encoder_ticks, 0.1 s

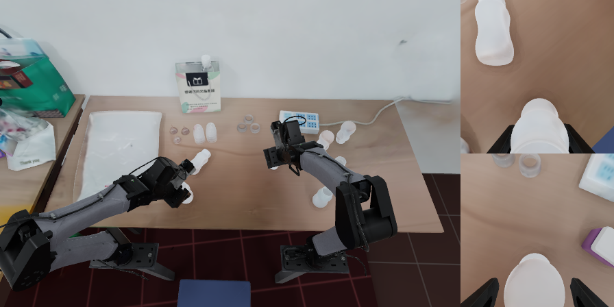R joints 17 86 51 -24 1 -1, 345 -204 92, 49 13 -86, 30 -96 2, 76. L joints -42 65 34 -29 2 -1, 203 130 83, 35 -34 -87, -66 -75 3, 50. Camera -134 -46 914, 51 1 -86, 2 -100 -1
2237,3026,2632,1772,2063,2033,76,1576,2789,2436,1723,2072,2034,50

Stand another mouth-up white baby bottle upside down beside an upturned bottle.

2230,3036,2757,1690,1961,2114,78,1679,2789,2499,1725,2254,1978,45
